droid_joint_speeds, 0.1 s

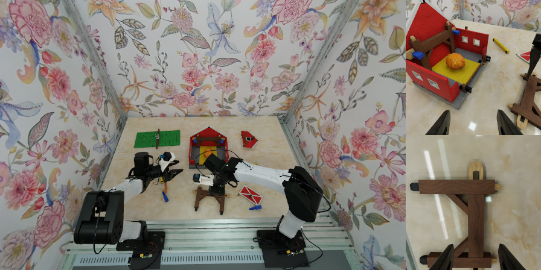R joints 51 99 68 -45 -8 -29, 205 -10 69, 4 27 -96, 99 -16 0, 47. L joints -2 80 27 17 59 29, 298 155 129, 41 -86 -30, -90 -43 2, 48. Camera -130 47 872, 65 -2 -76, -1 -100 1

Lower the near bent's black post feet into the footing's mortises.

[0.00, -0.01, 0.01, -0.01, 0.00, 0.00, 0.47, 0.01, -0.02, 0.01, -0.10, 0.01, -0.01, 0.47]
